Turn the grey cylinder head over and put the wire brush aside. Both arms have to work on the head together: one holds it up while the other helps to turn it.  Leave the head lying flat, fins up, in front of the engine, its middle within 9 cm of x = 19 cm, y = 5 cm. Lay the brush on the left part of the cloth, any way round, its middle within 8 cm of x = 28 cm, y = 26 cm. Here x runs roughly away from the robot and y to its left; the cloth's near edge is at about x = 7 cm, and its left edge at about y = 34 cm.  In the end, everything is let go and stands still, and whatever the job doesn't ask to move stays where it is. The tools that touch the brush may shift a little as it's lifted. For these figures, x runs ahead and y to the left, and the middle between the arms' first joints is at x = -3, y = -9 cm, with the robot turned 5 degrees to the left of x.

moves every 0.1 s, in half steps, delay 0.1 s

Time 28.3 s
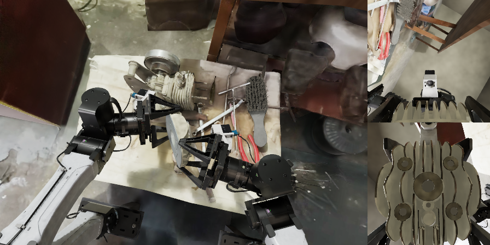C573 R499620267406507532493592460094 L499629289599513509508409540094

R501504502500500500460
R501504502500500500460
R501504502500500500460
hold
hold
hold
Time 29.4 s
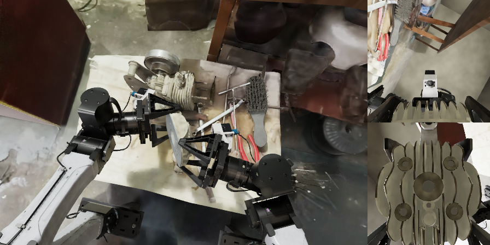C573 R499620267405507532494593464094 L500628290599511510507407536094

R524494488526496481490 L528470495526496481490
R528490488533494477490 L530462496533494477490
R530490488535494476490 L530458496535494476490
R527490487535494476490 L527458493535494476490
R521492486532494479490 L521462492534494479490
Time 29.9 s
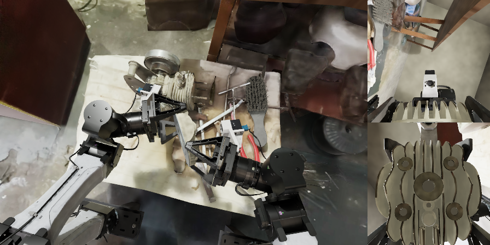C573 R505618266406512532506598479094 L505622290599498513496402521094

R513496488523494486490 L513474493525494483490
R512498489519494487490 L510480491521494486490
R512498489518494489490 L510482491518494489490
R512498489518494489490 L510480491517496487490
R512498489518496489490 L510484491517496487490
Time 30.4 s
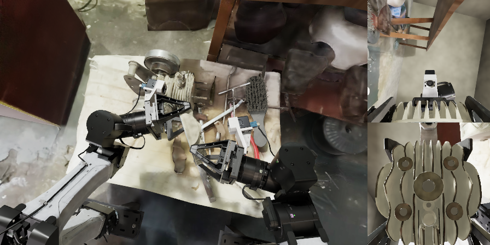C573 R507616266406515531513599491094 L508618290598490514488401509094

R512500489516496490490 L510484489517496487490
R510498489516496490490 L508484490516496490490
R505498488513496493490 L505488488512496491490
R503500489509496494490 L502492491509496494490
R501502489505498497490 L502498491505498495490
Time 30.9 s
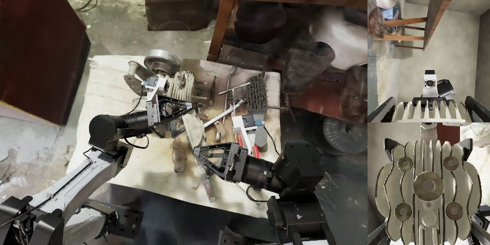C573 R509616266407517531517599498094 L509616290598485514484401502094

R502502491 L500500492503498497490
R500504492 L500500492
R500504492 L500502492
R500504492 L500502492
R500504492 L500502492
R500504492 L500502492
R500504492 L500502492
R500504494 L500502494
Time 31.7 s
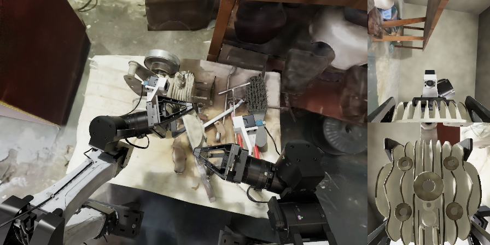C573 R509616265407517531518598499093 L509616290598484514483401501094

R501504496 L501502496
hold
hold
hold
hold
L499500498502498499514
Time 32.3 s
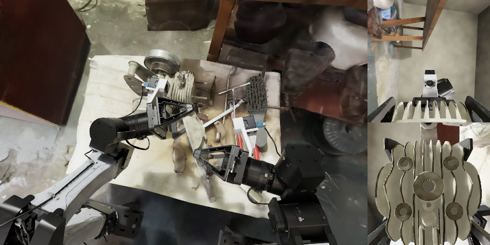C573 R509616265407518531518598499093 L510616289598483514483401501094

hold
hold
L498496501
R501496502 L498496501
R501496502 L498496501
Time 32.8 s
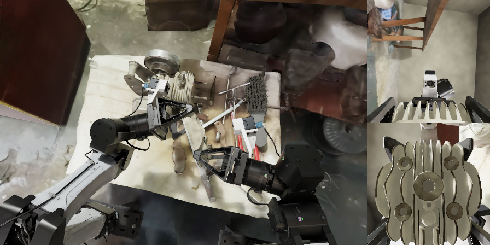C573 R509617265407518531519598500093 L510616289598483514483401501094

R500494500 L497498505
R501492498 L498500509500496500500
R502488491502500499490 L495504520
R502484485 L492508533498492501500
R500480477506500500490 L483514544496488501500
R501474471508500500490 L472520559492482502500
R492480469515500494490 L447524559492474502500
R484484471520498489490 L427530559490466503500
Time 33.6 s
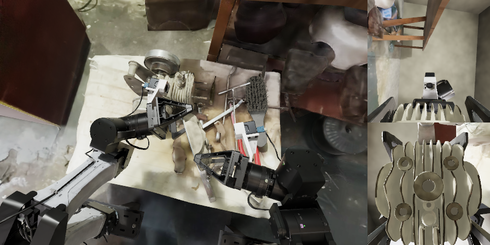C573 R510618262408521533521598497093 L507617291597483516483401500094

R471500477527496478490 L415536547488462511500
R464510483534492470490 L414540535488462518500
R461522492538492463490 L424534532489466530500
R461530502541492458490 L433542534488470540500
R462536512542492456490 L439552528482474550500
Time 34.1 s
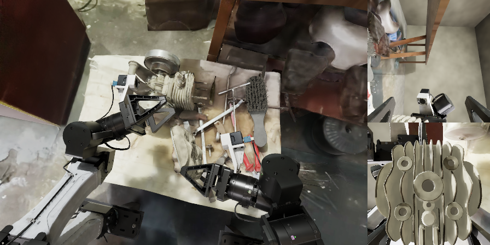C573 R503628257413539531542591504093 L493614295593488535491401490094

R464542520542492454490 L440550522484476556500
R467540525542494454490 L435554505482476558500
R470534529542492454490 L427560490481476561500
R470530535542492456490 L419560474483476562500
R469526539541492458490 L414556463484476564500
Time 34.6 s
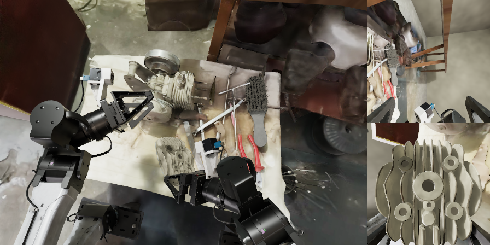C573 R498647255430566529571568517093 L482609295587511548521404484094

R466520544541492460490 L414556456486478566500
R465512547542492464490 L415558452486480564500
R460508552545492465490 L417562454483482562500
R455502557545494467490 L417560454483482560500
R448498563548494469490 L418552455482486558500
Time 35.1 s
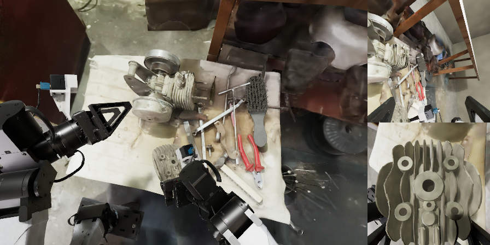C573 R496665254456585529588536531093 L467608290570536562556419484094

R442494569549496473490 L417548458482486558500
R440492570550496477490 L414544463480488559500
R442494569547498481490 L412544465478490558500
R446496564543502489490 L406544471475490556500
R448496561540504496490 L402546472474490557500
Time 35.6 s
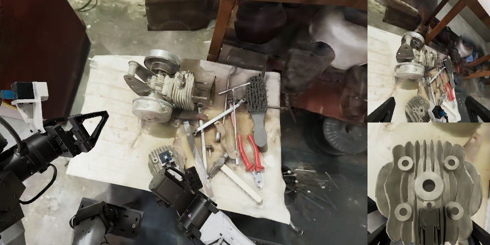C573 R492678256478590537590504543093 L451607286545554571583445489094

R451492558535506505490 L400542473471492553500
R454490553530506513490 L400538473470494551500
R466490542522506513490 L423536475471496539500
R473496532516506512490 L425538474469496533500
R479502524513506509490 L424538472469496531500
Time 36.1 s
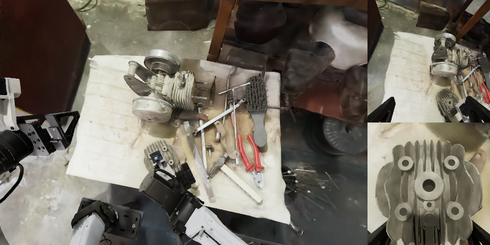C573 R488681261479586547590498543093 L434609286522569569596473497094

R482508519509506510490 L419530474471494530500
R487506514506506507490 L446530475474496519500
R490508509503504505490 L456532474473498513500
R493510506501504504490 L460532473474496511500
R493512506501504504490 L456528474474496511500
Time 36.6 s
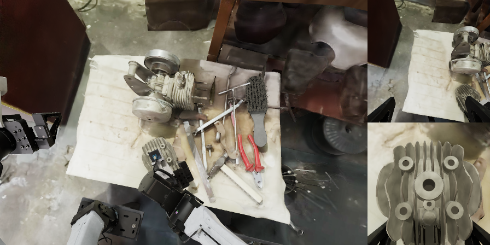C573 R487681263478583551590498543093 L422609286507575566599490501094

R495512503501504504490 L460528475475496507500
R495512503499506504490 L467528476476496504500
R496514501499506504490 L473530476478496502500
R496514501499506502490 L477530475477496500500
R496512501499504502490 L477528477479496499500
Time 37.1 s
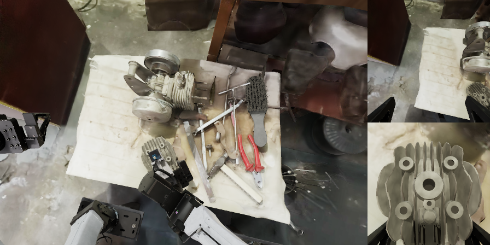C573 R486681264477582552590498543093 L416609286499577564600498503094

R498512501497504503490 L475528478479496499500
R498512499497504503490 L477530477479496499500
R498512499497504503490 L484528479481496497500
R498512499 L489526480480496495500
R498512499497504503490 L491526482481498492500
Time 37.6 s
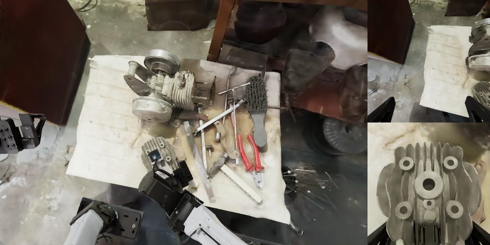C573 R486681264477582552590498543093 L414609285496578563600502504094

R498512499 L493526481481498492500
R498512499 L497528480481498492500
R498512499497504503490 L496528478483496492500
R498512499 L496528478483496492500
R497512497 L498528478483498490500
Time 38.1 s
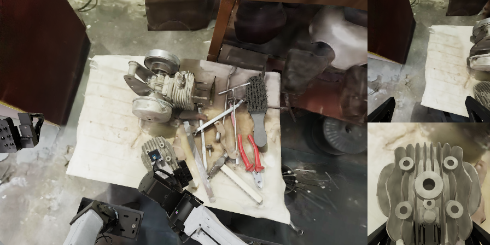C573 R486682264477582552590498543093 L413609286495578562600503504094

R499512496 L498528478483498490500
R499512498 L498528478483498490500
R499512498 L499528480483498490500
R499512498 L499528480483498490500
R499510496 L501524481485498491500
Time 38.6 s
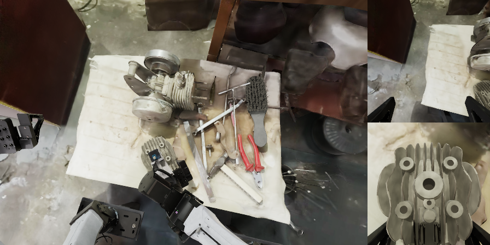C573 R486682264477582552590498543093 L412609285495579561600502504094

R499510496 L504522482485498491500
R499510496 L504520482485498491500
R499510498 L504520482485498491500
R499510498 L504520482485498491500
R501510496 L502522483485498491500
R501510496 L502522483485498491500
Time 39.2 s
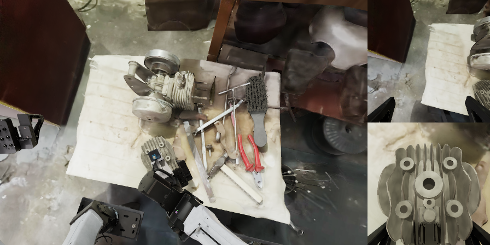C573 R486682264477582552590498543093 L413609285496579561600502504094

R501510496 L502520483488498493500
R501510496 L502520483488498493500
R501510496 L502520483488498493500
R501510496 L502520483488498493500
R501510496 L502520483488498493500
R503508495 L502520483488498493500
R504508493 L502518485488498493500
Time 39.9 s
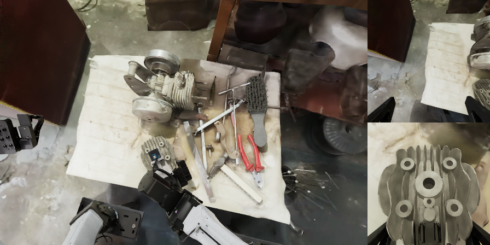C573 R485682265476581553591499541093 L412610284496580560600501505094

R504508493 L503516489490498494500
R504508493 L502510493493500496500
R504508493 L501504496
R504508493 L501504498
R504508493
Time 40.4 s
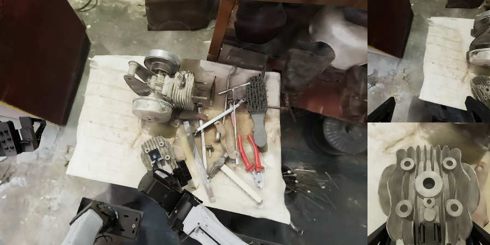C573 R485682265476581553591499541093 L413612283498582557600499505094

R504508493
R504508493
R504508493497500497514
R504506493
R507506494
R507508494
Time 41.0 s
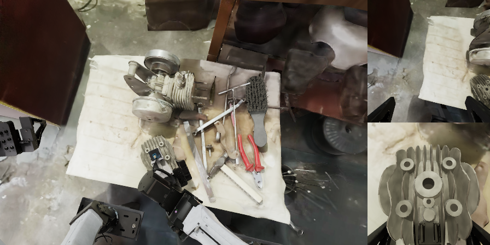C573 R485682265476581553591500541094 L413612283498583556600499505094

R507508494
R507508494
R508506490
R510504485
R516494475
R521482463
R533462454
R542442454497500497500
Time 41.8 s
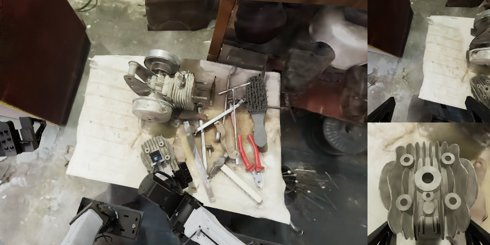C573 R487681261477582552591500541094 L413612283498583556600499505094

R557426475501504498467
R566414499506506498467
R577428519508508498481
R585448533509510494500
R583462534508506492500
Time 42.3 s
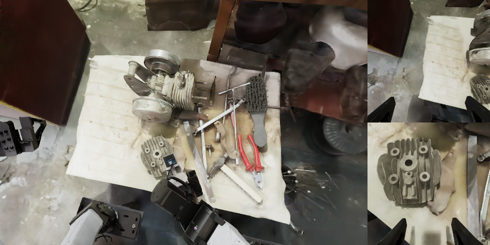C573 R500671259481584552594500533061 L413612283498583556600499505094

R578468537508504492500
R577466540511502495500
R576464544513502494500
R550466532514498496500
R548462535514498496500
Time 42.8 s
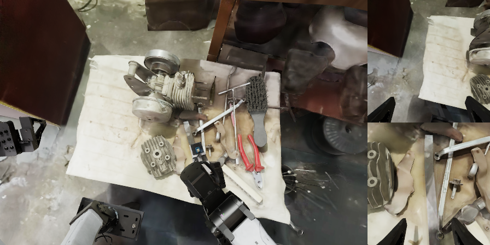C573 R518670266490585552597496523061 L413612283498583556600499505094

R556462539514498496500
R570460548515502496500
R551464538515500496500
R548464539515498494500
R555460543515498494500
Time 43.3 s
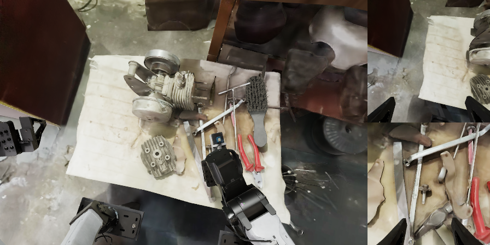C573 R529669271495585553598495518061 L413612283498583556600499505094

R570456554517502493500
R550456549517500495500
R545452552519498495500
R549448561519498495500
R564444572521502494500
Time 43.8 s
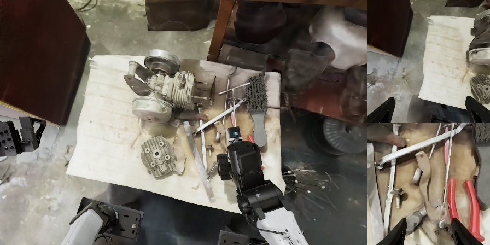C573 R542670275501586552599493511061 L413612283498583556600499505094

R550442563523498494500
R547442562523496492500
R552444563523496492500
R559444567521500492500
R551446561521500492500
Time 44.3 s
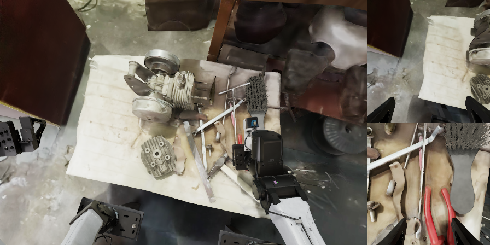C573 R555668282506585553600491503061 L413612283498583556600499505094

R540446556520496491500
R534446551520494491500
R536446550520496491500
R531448548520496491500
R526448545521496492500
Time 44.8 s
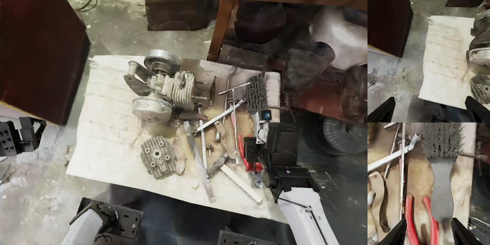C573 R562667286508584553600490501061 L413612283498583556600499505094

R521450542521494492500
R521448542520494491500
R521448542520496491500
R524448543520496491500
R521448540518496491500
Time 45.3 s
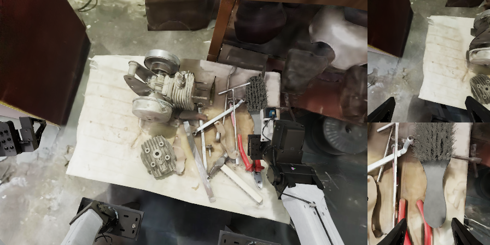C573 R565667287509584554599490500061 L413612283498583556600499505094

R516450537518494491500
R512450536518494491500
R509452533518494491500
R509452533518494491500
R509450533519494493500
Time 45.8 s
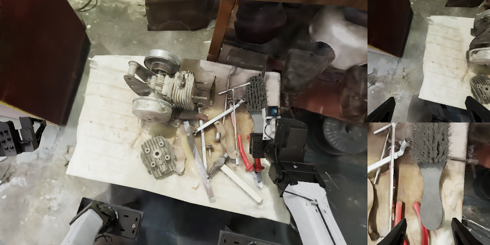C573 R566667288509584554599490500061 L413612283498583556600499505094

R509450533519496493500
R509452533518496491500
R511452532518496491500
R511450532518496491500
R511452532518496491500
R510452530518496491500
R510452530518496491500
R510452530518496491500
R510452530518496491500
R510452530518496491500
R510454529516496492500
R508462521513498494500
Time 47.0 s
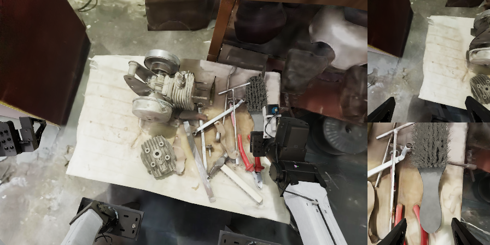C573 R566664291509581557599488501061 L413612283498583556600499505094

R505474511509498496500
R503484503
R502486501
R502486501
R502486501
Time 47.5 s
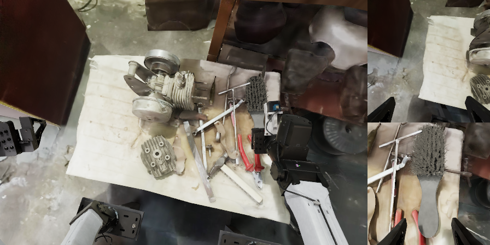C573 R567663292510580560599487502061 L413612283498583556600499505094

R502486501
R502486501
R502486501
R503494505
R505502511504502499500
R506520523
R509542533502504499500
R510564539498506501500
R510564539498506501500
R510546530502508499500
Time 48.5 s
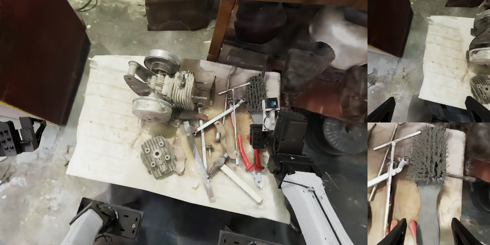C573 R567670298510580559599487502061 L413612283498583556600499505094

R509534527504508499500
R509530520504506499500
R506536515
R504530507
R504530501
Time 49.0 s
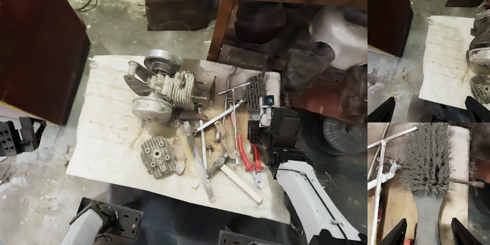C573 R568675302511579561599487500061 L413612283498583556600499505094

R504530499
R503536497
R502542493494504500500
R501536489494504500500
R503536487494504500500
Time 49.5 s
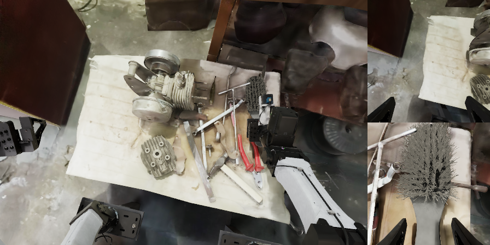C573 R568676304511577562599486500061 L413612283498583556600499505094

R502536485494504502500
R500536485494504502500
R500534484492504502500
R500530484492504502500
R500528484492504500500
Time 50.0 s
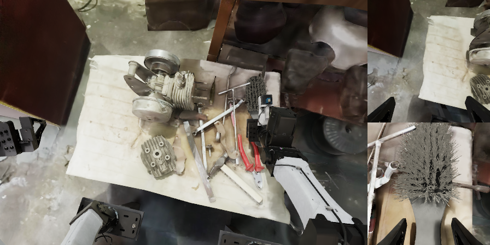C573 R569677304511577563599486499061 L413612283498583556600499505094

R500530484492504500500
R500528484492504500500
R502528483492504502500
R502528483492504502500
R500528484492504502500
R500528484492504502500
R500528484492504502500
R500528484492504502500
R500528484492504500500
R500526485494502500500
R501522487
R501520487
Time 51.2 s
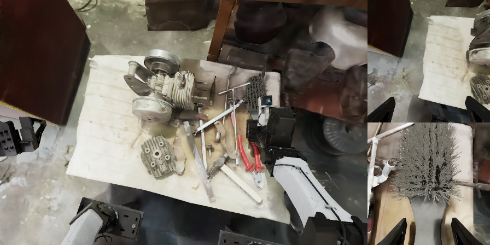C573 R569679304512577562599486498061 L413612283498583556600499505094

R499520488
R499520488
R499520488494502500500
R499520488494502500500
R499518488494502500500
R501518487494502500500
R501518487494502502500
R501518487494502502500
R499518488494502502500
R498522486492502500500
R498526484490502501500
R497528482490502501500
R497530480490502501500
R499528482492502500500
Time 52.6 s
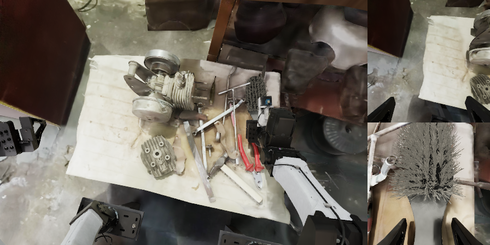C573 R569679304512578562599486498061 L413612283498583556600499505094

R499526482492502500500
R500524484492502500500
R498520486494502502500
R498520486494502502500
R498520486494502500500
R498520486494502500500
R498520486494502502500
R499518488494502502500
R499518488494502502500
R497518488
R497518488
R497518488
R497518488494500500500
R499518488
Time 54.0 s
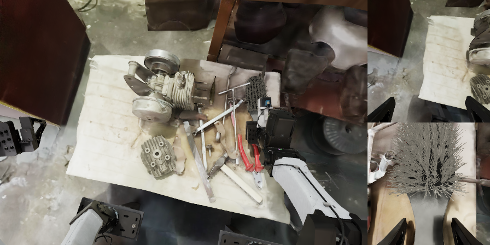C573 R569681303512579560599487498061 L413612283498583556600499505094

R499514490
R500510492
R500508494
R500506494
R502506493
R500506494
R501506496
R501506496
R501506496
R501504496
R501504496498500501460
R501504496498500501460
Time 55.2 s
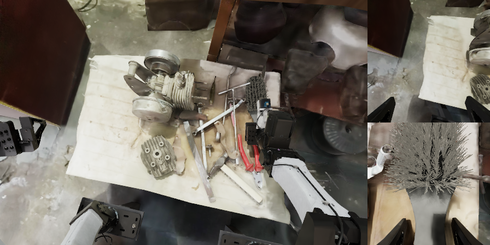C573 R569682302512580559599487498043 L413612283498583556600499505094

R499504496498500501460
R497504497498500501463
R499504496498500501463
R499504496498500501464
R501502496
R502500493
R506492490
R511486487
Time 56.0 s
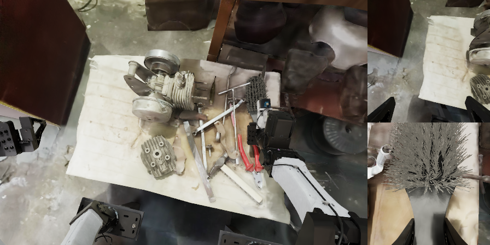C573 R569682302512580559599487498038 L413612283498583556600499505094

R515468479
R519452470
R516428460
R511404462
R496384460508492498490
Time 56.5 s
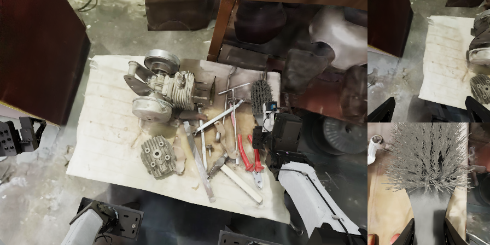C573 R573676295513582556599487496038 L413612283498583556600499505094

R484376457508490500490
R461378454507482502490
R447378454505478505490
R423386452506468507490
R402392449506460509490
